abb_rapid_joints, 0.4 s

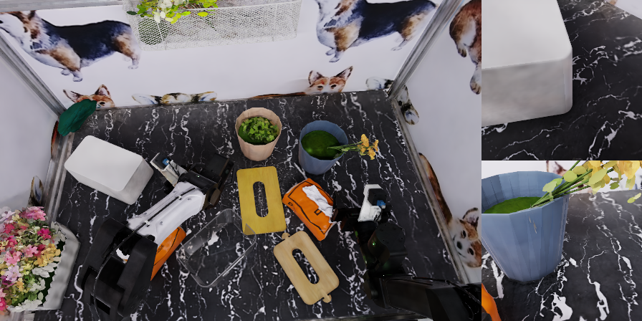R joints 0 86 7 64 3 3, 344 -306 93, 97 -3 -25, -4 -100 -4, 93. L joints -33 126 88 -41 -62 -77, 444 198 82, 54 71 -45, 79 -61 -1, 18. Camera 79 5 843, 47 -2 -88, -8 -100 -2
T_ROB_R: MoveAbsJ [0.4,85.9,7.3,64.3,2.8,2.9], vmax, fine, tool0;
T_ROB_R: g_MoveTo 92.8;
T_ROB_L: MoveAbsJ [-32.6,125.8,87.8,-40.6,-62.0,-76.7], vmax, fine, tool0;
T_ROB_L: g_MoveTo 18.4;

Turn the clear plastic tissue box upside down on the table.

T_ROB_L: MoveAbsJ [-39.0,108.7,72.0,-34.2,-55.6,-55.6], vmax, fine, tool0;
T_ROB_L: g_MoveTo 28.3;
